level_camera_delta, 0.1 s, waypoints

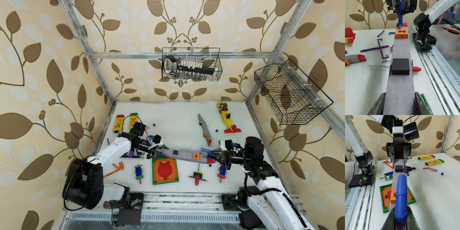R 162 633 284, -96 16 21, 23 5 97, 12. L -46 680 316, 93 32 -18, -18 -4 -98, 34. Camera 871, -2 77 64, 100 2 0

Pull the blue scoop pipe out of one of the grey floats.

R502500496499499500488 L496502500501500500466
